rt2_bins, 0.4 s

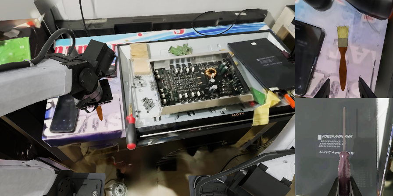R 433 -501 94, 32 10 -94, 28 -96 0, 16. L 263 173 63, 39 15 -91, 35 -94 0, 43. Camera -72 -1 554, 57 2 -82, 2 -100 -1

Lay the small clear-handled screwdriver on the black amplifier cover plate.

0 127 128 106 128 128 128 255 128 127 98 128 129 128 137
